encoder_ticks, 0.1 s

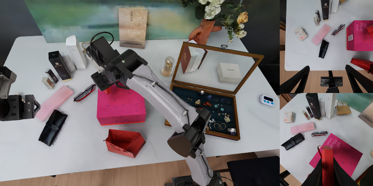R joints 42 125 138 -68 4 5, 403 78 250, 46 35 -81, 59 -81 -1, 22. L joints 13 77 98 -84 7 11, 275 324 299, 45 -1 -89, 1 -100 1, 92. Camera 22 -12 758, 51 -8 -86, -11 -99 3
2531,3466,3623,1279,2091,2107,22,2191,2924,3161,1090,2125,2168,92

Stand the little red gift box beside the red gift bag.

2530,3506,3636,1237,2089,2107,16,2191,2924,3161,1090,2125,2168,92
